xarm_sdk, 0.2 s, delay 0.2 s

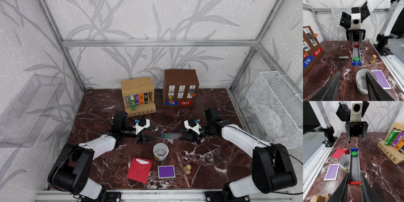R 258 -94 161, -2 94 -34, 100 1 -3, 27. L 268 44 171, 3 -98 -19, -100 -3 0, 56. Camera -119 59 889, 64 0 -77, -1 -100 0
right.set_servo_cartesian([258.0, -93.6, 161.1, -175.5, -69.8, 86.6])
right.set_gripper_position(249)
left.set_servo_cartesian([267.6, 44.3, 170.8, -178.6, -79.0, -89.8])
left.set_gripper_position(512)

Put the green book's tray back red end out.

right.set_servo_cartesian([281.5, -100.8, 163.2, -180.4, -71.5, 78.0])
right.set_gripper_position(0)
left.set_servo_cartesian([258.0, 48.6, 172.2, -181.6, -78.9, -88.4])
left.set_gripper_position(516)
